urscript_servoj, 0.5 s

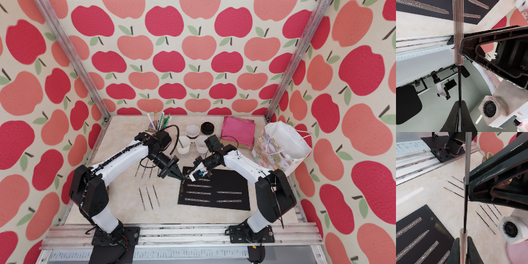R joints 29 92 64 -42 -57 -103, 223 -19 154, -24 82 -52, 68 52 51, 7. L joints -33 99 83 -73 63 -56, 182 6 208, -48 -74 -47, 54 -67 51, 2. Camera -114 -48 890, 63 -2 -78, -1 -100 1
servoj([0.5074, 1.6051, 1.1126, -0.7249, -0.9896, -1.8013]) # right
rq_move(235) # right
servoj([-0.5766, 1.7264, 1.4450, -1.2764, 1.0958, -0.9774]) # left
rq_move(250) # left

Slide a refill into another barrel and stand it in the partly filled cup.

servoj([0.5069, 1.6091, 1.1202, -0.7411, -0.9905, -1.8100]) # right
rq_move(255) # right
servoj([-0.5511, 1.8157, 1.4549, -1.2418, 1.0969, -0.9221]) # left
rq_move(209) # left
